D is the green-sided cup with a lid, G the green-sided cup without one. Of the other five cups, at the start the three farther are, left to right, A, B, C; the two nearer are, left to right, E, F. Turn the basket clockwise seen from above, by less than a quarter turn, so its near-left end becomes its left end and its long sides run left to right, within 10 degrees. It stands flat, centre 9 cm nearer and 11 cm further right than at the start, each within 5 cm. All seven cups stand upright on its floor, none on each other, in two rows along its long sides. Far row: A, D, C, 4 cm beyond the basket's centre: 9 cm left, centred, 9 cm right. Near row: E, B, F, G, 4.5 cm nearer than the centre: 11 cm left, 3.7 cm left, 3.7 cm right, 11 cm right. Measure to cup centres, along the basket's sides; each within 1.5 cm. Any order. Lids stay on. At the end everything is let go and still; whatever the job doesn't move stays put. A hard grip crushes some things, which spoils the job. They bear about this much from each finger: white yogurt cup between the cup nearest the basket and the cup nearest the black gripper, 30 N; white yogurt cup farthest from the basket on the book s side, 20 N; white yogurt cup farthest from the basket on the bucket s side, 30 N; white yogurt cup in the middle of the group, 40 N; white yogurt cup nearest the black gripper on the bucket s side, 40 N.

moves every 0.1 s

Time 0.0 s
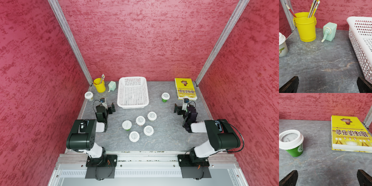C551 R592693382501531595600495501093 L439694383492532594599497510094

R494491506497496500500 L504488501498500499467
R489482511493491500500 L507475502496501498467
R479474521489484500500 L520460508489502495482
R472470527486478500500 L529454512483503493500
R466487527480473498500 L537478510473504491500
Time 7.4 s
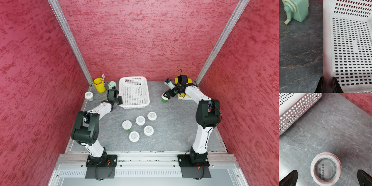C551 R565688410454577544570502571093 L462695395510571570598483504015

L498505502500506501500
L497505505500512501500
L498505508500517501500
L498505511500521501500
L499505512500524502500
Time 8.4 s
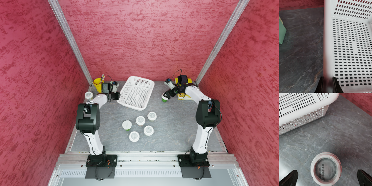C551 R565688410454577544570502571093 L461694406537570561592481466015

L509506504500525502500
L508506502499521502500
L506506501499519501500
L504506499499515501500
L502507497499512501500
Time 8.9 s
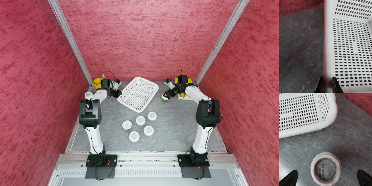C551 R565688410454577544570502571093 L464694411550570551582482445015

L500507495499508501516
L499506494499506501516
L499506494499504500510
L498504496499503500500
L498504497
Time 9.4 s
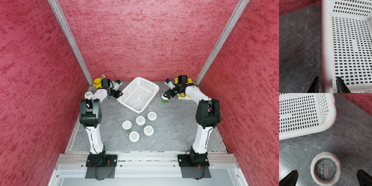C551 R565688410454577544570502571093 L465695410551571549579483441030

L498504497
L498503497500502499516
L498503497500502499516
L498503497499502499508
L498504497
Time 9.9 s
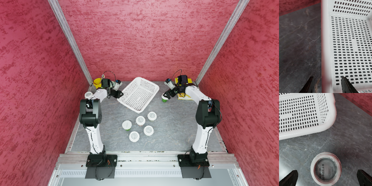C551 R565688410454577544570502571093 L465695410551571548579483441045

L498503497
L498503498
L498489498500501499515
L498474498500501499515
L502460490500491499508
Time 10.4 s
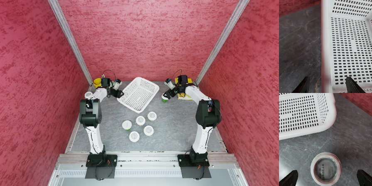C551 R565688410454577544570502571093 L465693411551571548579483442059

L506449482500482499500
L509455472500470499500
L513464469501463499500
L511483471500458499500
L504493477501453500500
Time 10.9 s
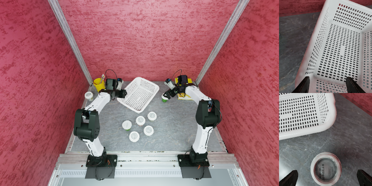C551 R565688410454577544570502571093 L474680399533573560594482470059

L499496480502450500500
L496494479504449500500
L494491478505448500500
L492491476505447501500
L489494472504447501500
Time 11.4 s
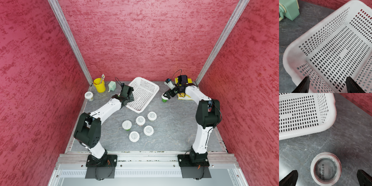C551 R565688410454577544570502571093 L483680389499573568596483521059

L489494471503447502500
L487500471502449503500
L486508468500451505500
L482511468500457506500
L481510469500462507500
